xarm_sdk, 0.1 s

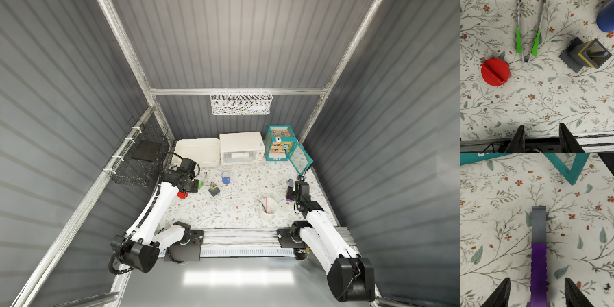R 233 -342 79, 65 -23 -72, -32 -95 1, 54. L 210 260 191, 28 1 -96, -6 -100 -3, 31. Camera -115 49 882, 63 0 -77, -1 -100 -1
right.set_servo_cartesian([232.8, -341.6, 79.4, 178.9, -43.7, -17.6])
right.set_gripper_position(498)
left.set_servo_cartesian([209.9, 260.4, 190.7, -178.1, -15.9, -4.1])
left.set_gripper_position(281)

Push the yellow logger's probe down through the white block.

right.set_servo_cartesian([244.7, -323.3, 132.5, 180.6, -50.3, -14.6])
right.set_gripper_position(500)
left.set_servo_cartesian([221.7, 243.6, 189.7, -178.7, -16.1, -12.6])
left.set_gripper_position(272)
